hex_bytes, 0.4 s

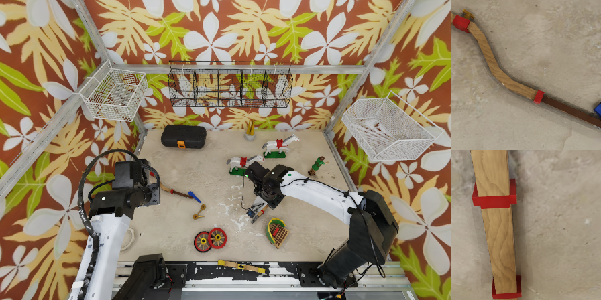R 180 717 316, 14 97 22, -70 -6 71, 50. L -266 603 284, -7 86 50, 99 2 10, 33. Camera 799, 0 78 63, 100 0 0

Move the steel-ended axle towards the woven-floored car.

802805804808805801783800800800800800800A94
